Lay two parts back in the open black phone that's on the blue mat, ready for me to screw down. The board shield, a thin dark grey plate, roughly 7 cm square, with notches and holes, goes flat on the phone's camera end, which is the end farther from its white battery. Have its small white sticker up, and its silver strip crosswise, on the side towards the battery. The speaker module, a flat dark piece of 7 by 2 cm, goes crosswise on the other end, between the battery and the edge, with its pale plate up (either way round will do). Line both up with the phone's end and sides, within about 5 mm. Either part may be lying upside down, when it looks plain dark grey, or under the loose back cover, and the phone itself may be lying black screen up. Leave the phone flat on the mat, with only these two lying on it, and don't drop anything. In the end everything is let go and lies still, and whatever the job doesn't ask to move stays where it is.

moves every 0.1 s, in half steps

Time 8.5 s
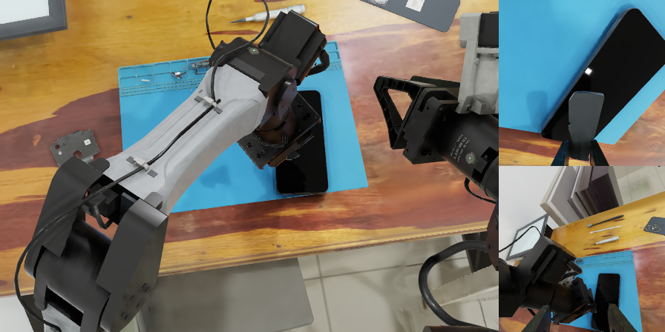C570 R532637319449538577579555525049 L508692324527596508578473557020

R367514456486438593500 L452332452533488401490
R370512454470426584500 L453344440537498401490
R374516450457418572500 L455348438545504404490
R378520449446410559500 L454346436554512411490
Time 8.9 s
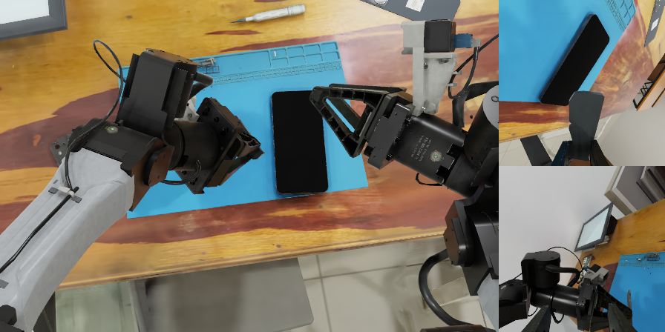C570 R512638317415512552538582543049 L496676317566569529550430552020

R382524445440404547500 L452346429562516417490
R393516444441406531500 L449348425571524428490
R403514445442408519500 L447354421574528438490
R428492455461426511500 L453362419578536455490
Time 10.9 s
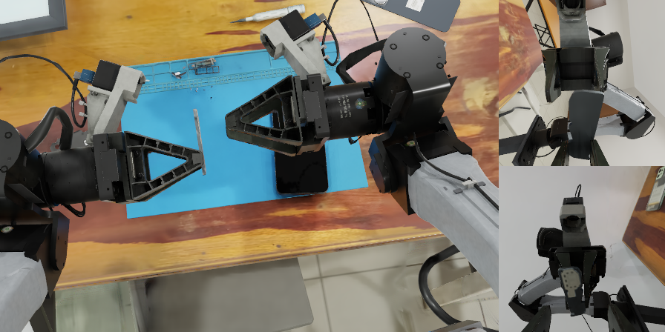C570 R490641309401502487499598520049 L484642301599500513503404472019

L500504500
L500504502
L500504502
L500504502
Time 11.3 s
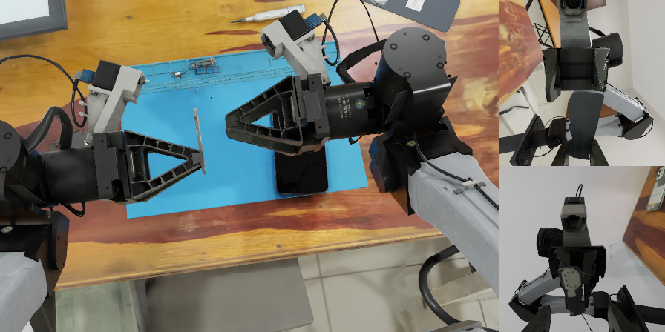C570 R490641309401502487499598520049 L484642301599499513503404474019

L500506502
L500506502
L500506500
L500506502
R496492502512500503500 L500506500
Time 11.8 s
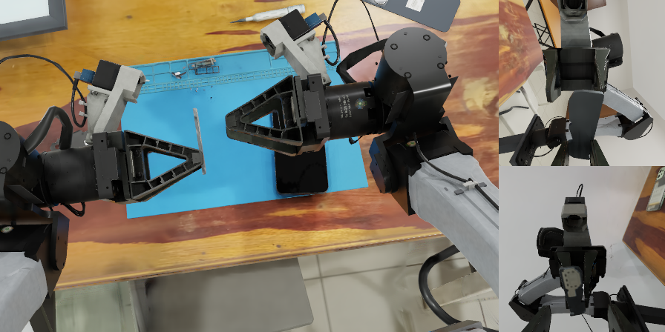C570 R490641309401501487499598521049 L484642301599499513503404474019

R490484503524500504500 L500506500
R482484502522500504500 L500506500
R476492502514500501500 L500506500
R470502501506502501500 L500504500
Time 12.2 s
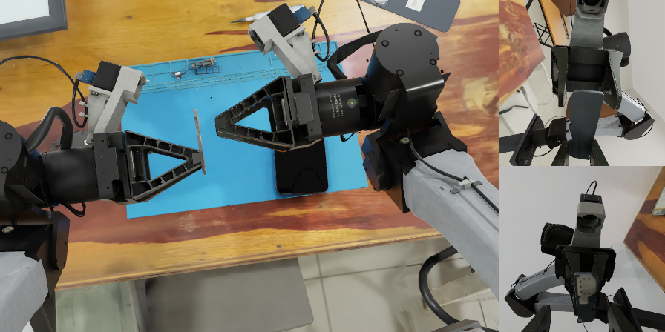C570 R487638307401501484496596529049 L484642301599499513503403474019

R465504505504506500500
R471506509502506500500
R477506514500508500500
R486508517500508500500
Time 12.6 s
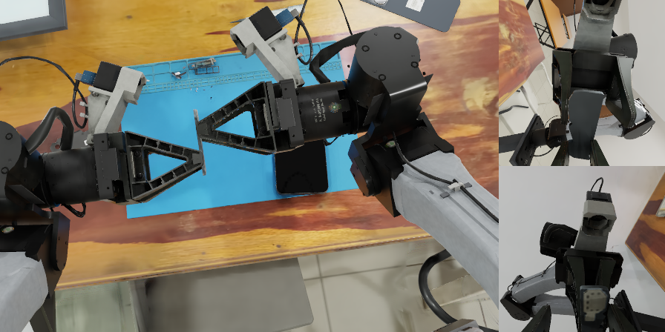C570 R483637306401501484496595531049 L484642301599499513503403475019

R492510517498508500500
R496510518498506500462
R497512516498504500462
R497508512498504500481 L500506500
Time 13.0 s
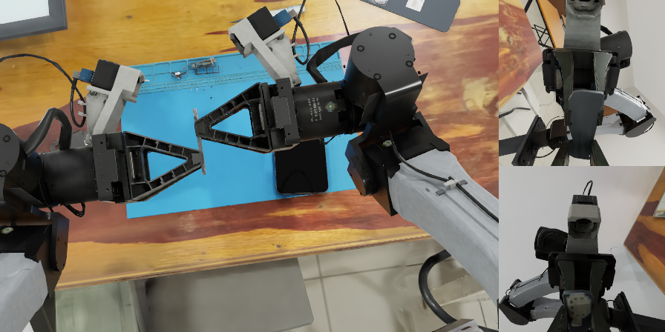C570 R482639307401501485497596529021 L484641301599499513503404471019

R499502508500504500491 L500508502494500501490
R499502508500504500491 L500508500494500501490
R499500506502504500491 L500504500
R500498504
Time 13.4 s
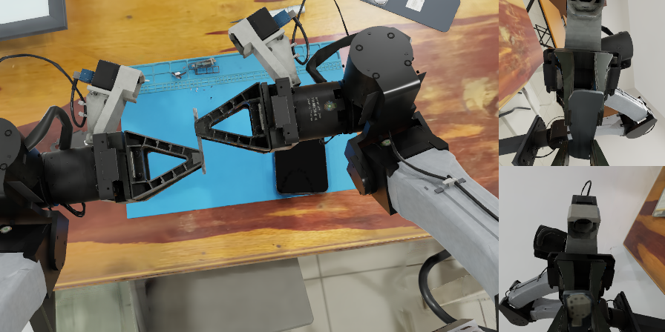C570 R482639307401502485497596529021 L484642301599500513504404472019

R500498504
R500498504
R500498504
R500498504
R500498504
R500498504
R500498504
R500498504
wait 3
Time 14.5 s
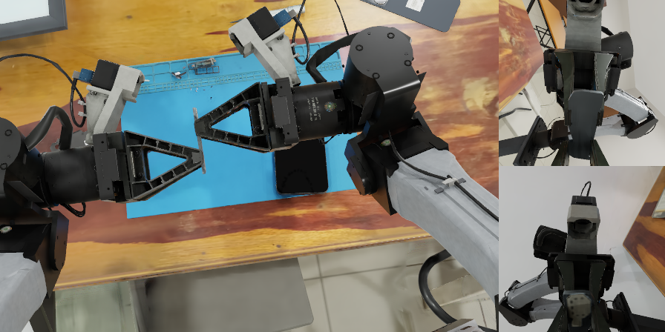C570 R482639307401502486497596529021 L484642301599500514504404471019

hold
L500502498496502500522
L500502498496502500522
L500500498498502500514
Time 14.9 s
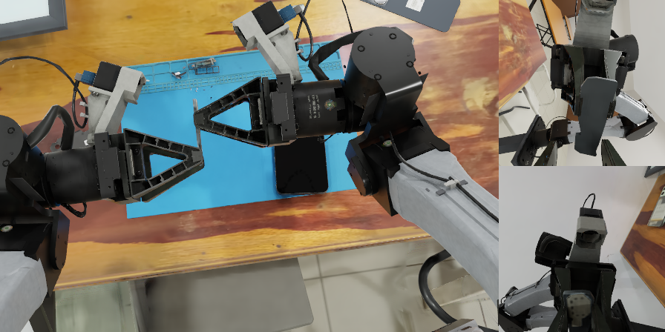C570 R482638310400501491499595531021 L484643301599500514504403475039

R501504488498490500490 L500494496
R501506484496488500490 L500494496
R501508484496488498490 L500494496
R501510486494488497490 L500494498
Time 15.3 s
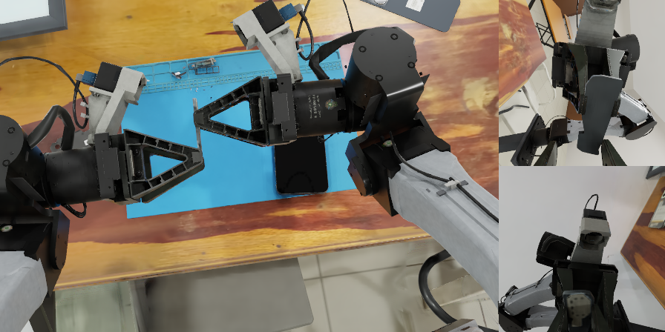C570 R482638309400501490498595532021 L484643301599500513504403475040

R501508490494492497490 L500494498
R508508497496496500490 L500494498
R518508502 L500494498
R547524514480518494490 L490494497504496500500
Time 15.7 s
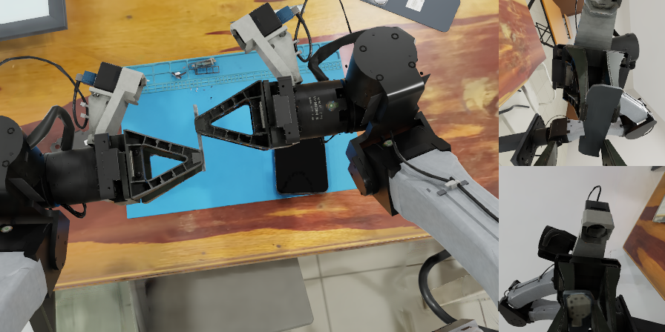C570 R483638308401501487497595531021 L484643301599500513504403475040

R574542527467538489490 L480496498504494500500
R603568539447568485490 L464504499500486500500
R616584553440590480490 L447512503496478500500
R624600567432604476490 L472532520482470502500
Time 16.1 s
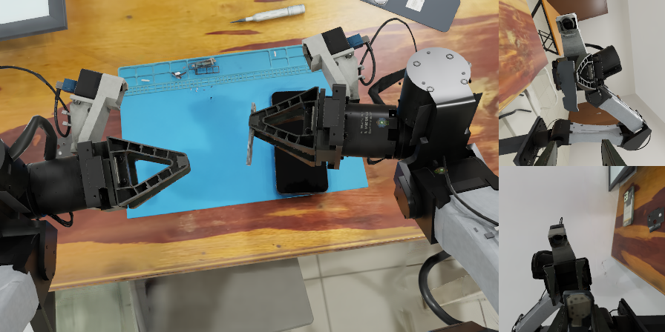C570 R498646312402511517511599501021 L480643300598500519505403477040

R630608576432610472490 L501550534467468505500
R638612579433610468490 L537572558462464523540
R644618577429608463490 L560584574458464538540
R650620576424602457490 L570582593472470564531
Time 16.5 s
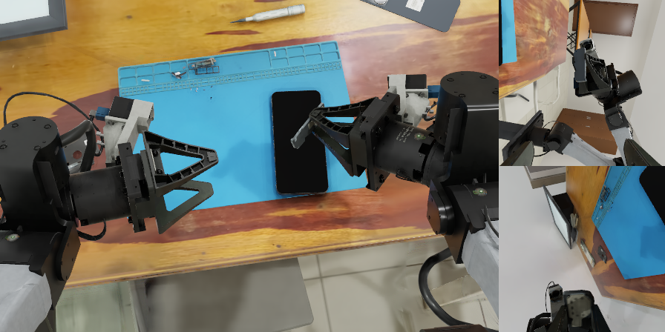C570 R517663321425543551517586452021 L488657303595520525517402514082

R654604578424596453490 L567578608485476579513
R657596580425588445490 L564586610495488596506
R660600573421582439490 L560592610500498606500
R655604562422570433490 L560594610510512615500
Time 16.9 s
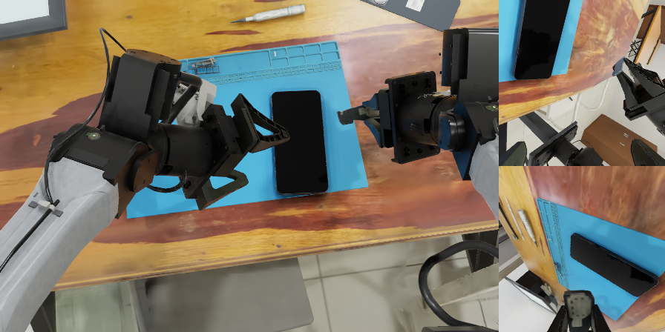C570 R534677331457578545510554416021 L501669311578560516554421530091

R654602554424562431490 L556594609515524618500
R626602531435544440490 L551598605522536616500
R601602513444532451490 L545600602526544611500
R569592492457520466490 L525602585524540589500
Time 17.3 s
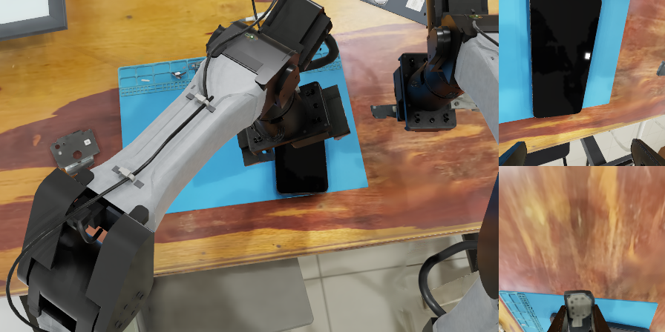C570 R551695339490599513500513401021 L516686323528596501595472511091

R548584482466512477490 L506604567518532568500
R534562479477508486490 L486582543510518545500
R528548480481506488490 L481562532507510529500
R526532482487506491490 L482534524507506517500
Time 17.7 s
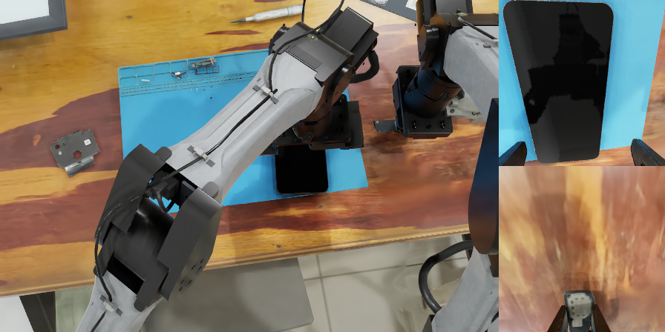C570 R553704337494600503498503400021 L517698327508600501600492501091

R524526484489506491490 L486516521507504511500
R523520486491506491490 L490510519505502509500
R521518486491506491490 L490510517503502506500
R521516486491506491490 L490512517503500506500
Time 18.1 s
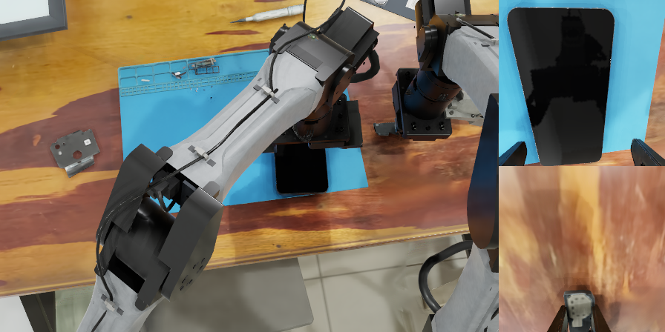C570 R553705337494600501498501400021 L517699328506600503600494499091

R521514488493506491490 L491514515503500506500
R521514488493506491490 L493514511503500506500
R521514488493504491490 L493508507
R519512490493504491490 L495502506
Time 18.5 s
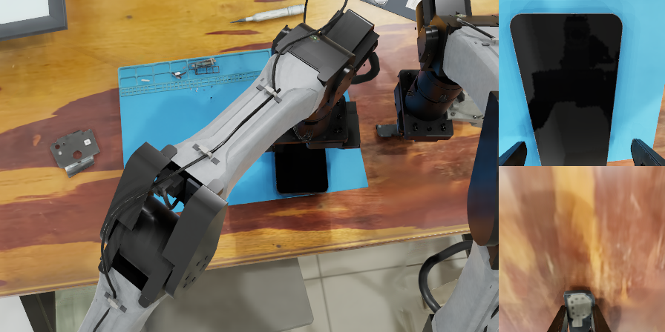C570 R555707336496600499497499400021 L516700329503600503600497499091

R513506491495502493490
R507504495
hold
hold
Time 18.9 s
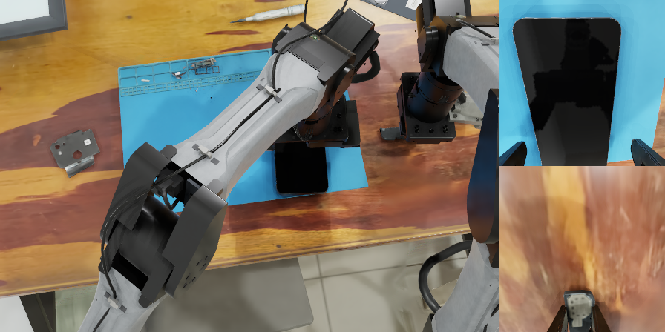C570 R556707335499600498496498400021 L516700329503600504600497499091

hold
hold
R498500500500500502514 L496506502
R498500500500500502507 L494510503498496500500
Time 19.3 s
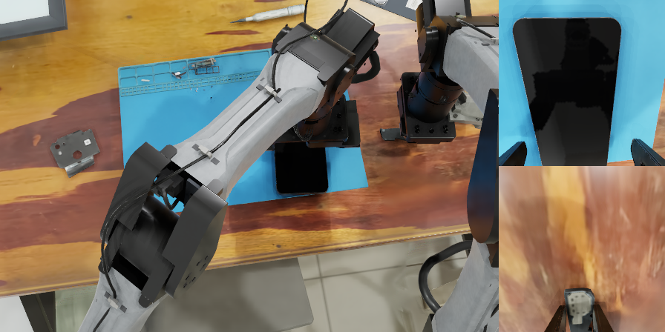C570 R556707335499600498496498400023 L516700329503600504600497499091

R498496500502500500500 L492520501494496503500
R498492502 L490530499494496503500
R498490504504500500523 L490532499494496503500
R497484506506500501523 L488528497494496503500
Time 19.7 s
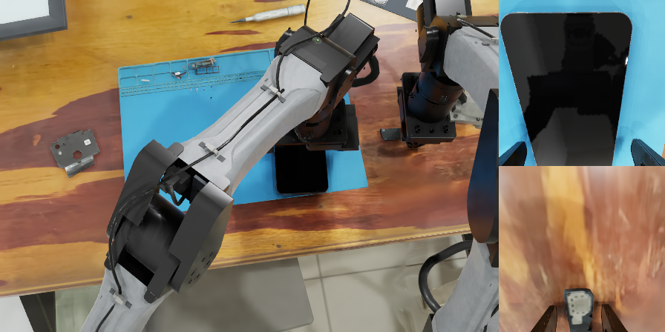C570 R556707335499600498496498400044 L516704329501600502600499499091

R497480506508500501512 L488526495494496503500
R499476508508500501500 L488522495494496503500
R499458512514500501500 L490516497496496502500
R498442518520500500500 L490512499
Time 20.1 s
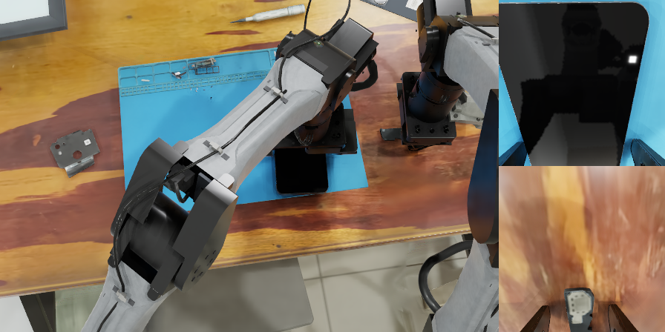C570 R556706336499600499495499400050 L515706328500600500600500499091

R498406522532500499500 L490510497
R498380524540500500500 L490512497
R498362522546500500540 L490512497
R499360516546500498540 L490512497
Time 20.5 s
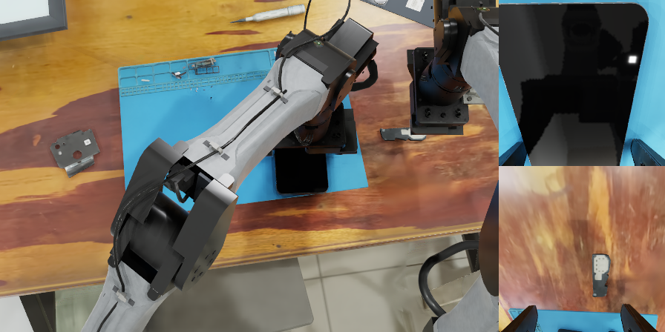C570 R556692339500599516495516401071 L515706328500600500600500499091

R497390508536500499521 L490512497496496502500
R498416502528498501500 L490510497496496502500
R498452500516498499500 L490510497
R498470500510498501500 L492510495
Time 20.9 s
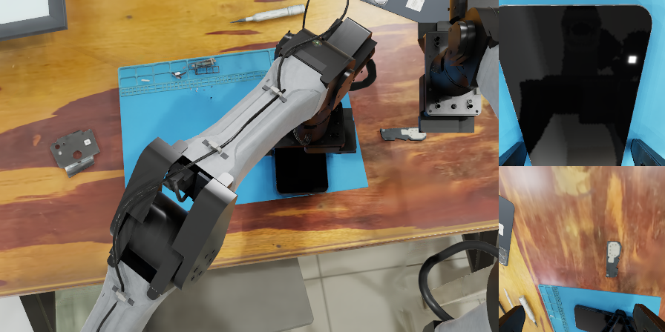C570 R556679340500595530495530405092 L515706329500600500600500499091

R498478498508498501500 L492510495
R498478498508498501500 L492510495
R496480498506498501500 L492510495
R496480498506498501500 L492510495
R496482498 L492510495
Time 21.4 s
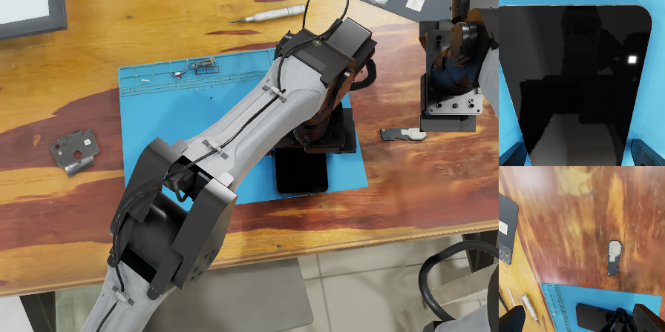C570 R556678340500595531495531405092 L515706329500600500600500499091

R496488500 L492510495
R498496500 L492510495
L492510495
L492510495
L492510495
L492510495
L492508495
L494504495
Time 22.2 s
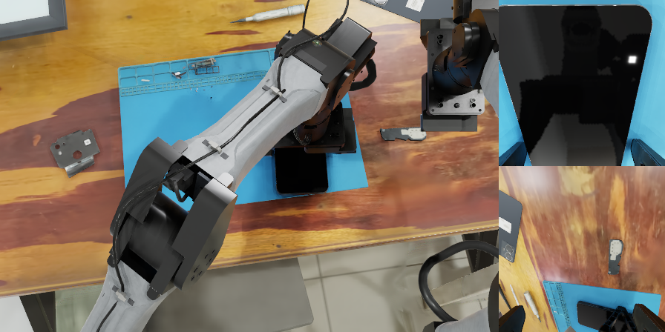C570 R556676340500595532496532405092 L515706329500600500600500499091

L494504497498498502474
L494506497498498502474
L496506496498498502488
L496504496498500502490
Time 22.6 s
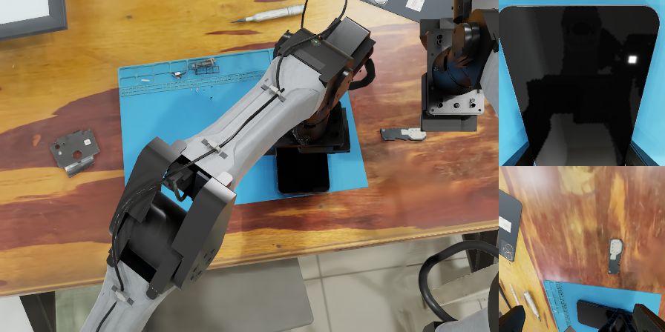C570 R556676340500595532496532405092 L515706329500600500600500500076

L496506496498500502490
L496506496498500502490
L496506496
L496504496
L496504496
L496504496
L498496500500500500490
L500486500502500498490
L502456504507498493490
L503426506511496487490
R484492495511498507500 L492390497515484465490
R469482487521494516500 L485354491519470445490
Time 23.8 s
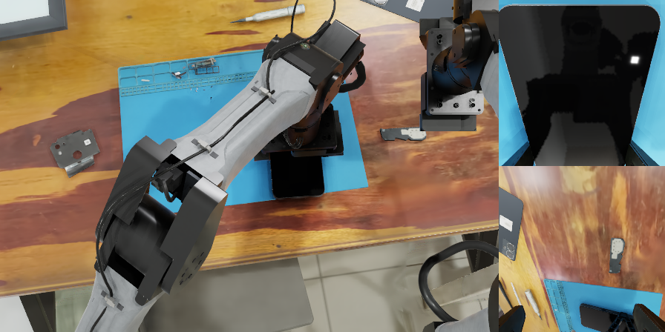C570 R555676340498594535496535406092 L511705326504600500600496504076

R433462468545482534500 L470322475519456417490
R402448451564470548500 L465308465519448397490
R374438432571452559500 L459312446516452385490
R358438425573438561500 L460324434515460381490
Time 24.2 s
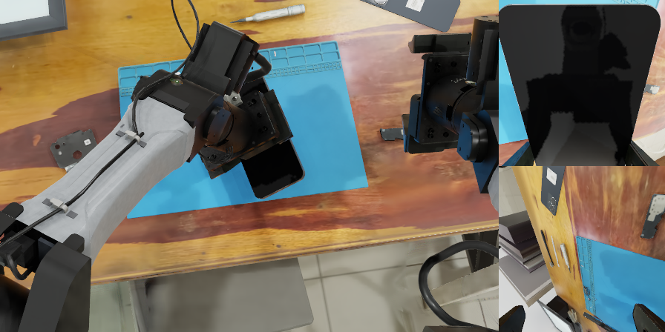C570 R546666336479574564497565424092 L500688323540590518586456527076

R347444420565422558500 L462332426519476383490
R341448413559410554500 L465332423524488386490
R339448409550398547500 L463328420534504395490
R342448401545390538500 L460330414539514405490
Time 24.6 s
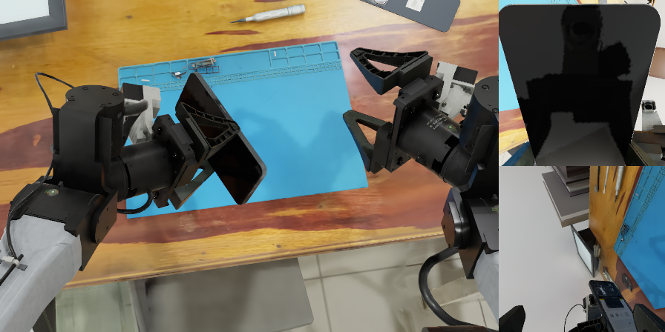C570 R525652328437530571500592461092 L488670316574552542543414529076

R345452398537382531500 L460336410543528422490
R353462398532378523500 L462344404544538436490
R368484408521382516500 L492372415532556453490
R385484419519390512500 L519398421521570468490
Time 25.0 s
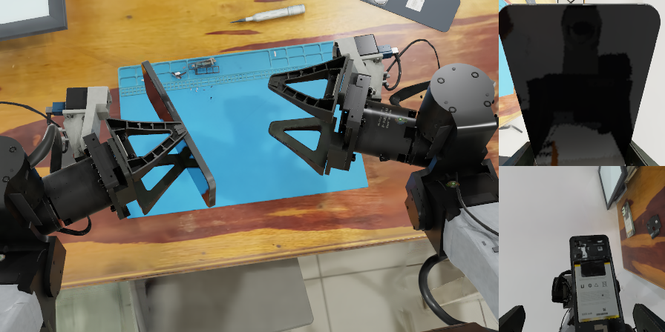C570 R501644316404506527502599487092 L479650308588510546509400503076

R417484440515416507500 L540434437506570480490
R446492455508438505500 L542454454497562490490
R473496469504462502500 L533454469503544494490
R486498481500478500500 L524442476516530497490
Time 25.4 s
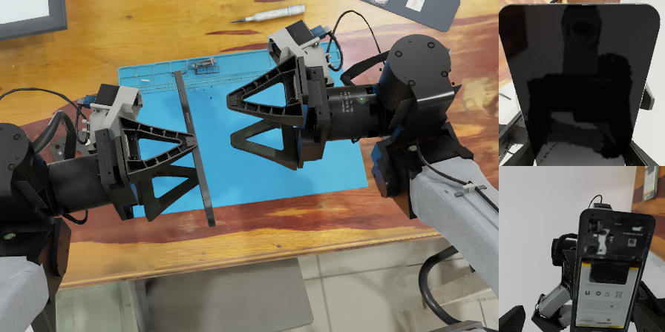C570 R491641310400501491501600495092 L483649303598502521500400510076

R493500487500488500500 L518440480520520498490
R495500491500492500500 L516442483522516500490
R495500493500494500500 L513446487522514500490
R494500495 L513446487522514500490
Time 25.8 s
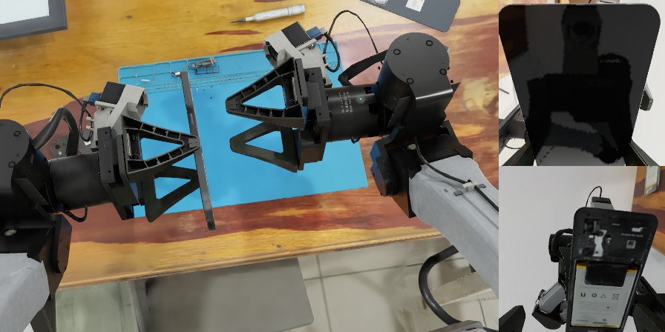C570 R491641309401501488502600495092 L483647302599501517500400509076

R494500497 L511452489522510500490
L507466491516506501490
L503480492510502501490
L500490498508500501490
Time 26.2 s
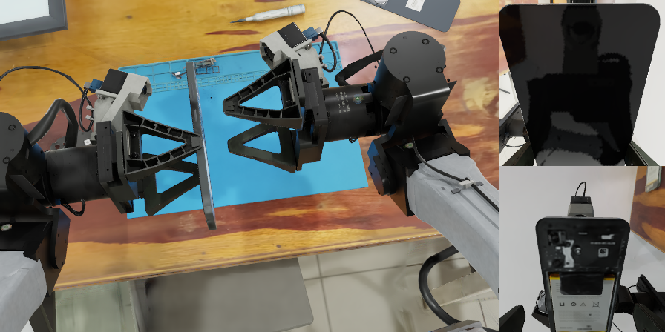C570 R490641309401501487502600494092 L485642301599500513500400502076

hold
hold
hold
R486500501
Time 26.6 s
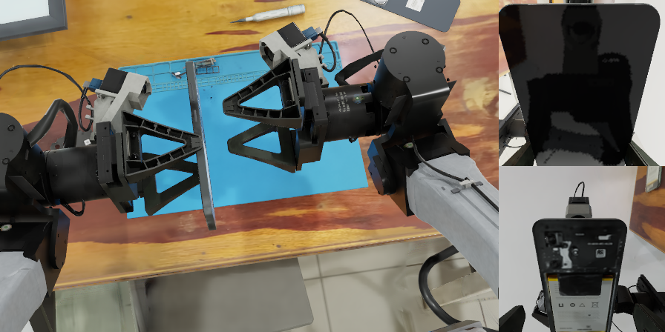C570 R490641309401501487502600494092 L485642301599500513500400501076

R472502503498500500500
R464502503
R463500505
R471498509498508500500
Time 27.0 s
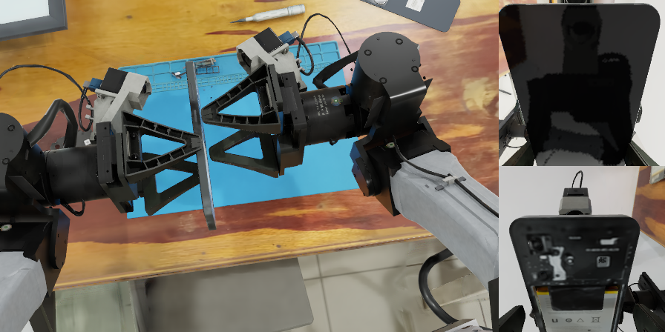C570 R484642306402501482502600494092 L485642301599500513500400500076

R479498512498510500500
R489500515498510500500
R495500514498508500500
R497500514498508500474
